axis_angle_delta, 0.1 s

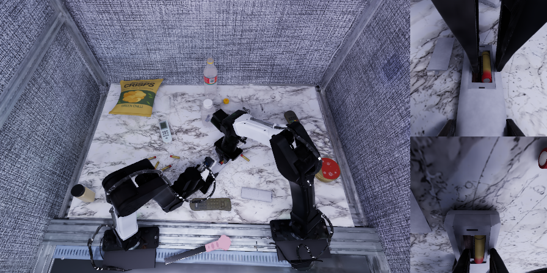R 287 -58 33, -17 18 -97, -73 -68 0, 19. L 242 -1 13, 59 -63 -51, -73 -68 0, 44. Camera -100 20 882, 51 0 -86, -5 -100 -3

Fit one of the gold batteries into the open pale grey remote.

right position: 0.0 0.2 0.3; rotation: 0.29 -0.26 0.92 0.3; gripper: 1.8
left position: 0.1 -0.1 0.2; rotation: -0.74 -0.68 0.03 0.5; gripper: 2.0
